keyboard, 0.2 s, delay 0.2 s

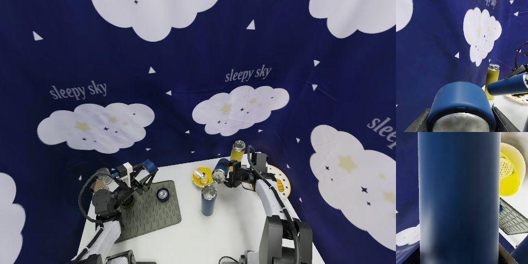R 103 679 409, -78 44 44, 4 74 -67, 65. L -205 594 369, 66 -14 74, 74 -7 -67, 65. Camera 865, 0 72 70, 100 0 0

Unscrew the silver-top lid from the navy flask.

R> d6 f11 s8 k8 e1 j3 x41 L> x40
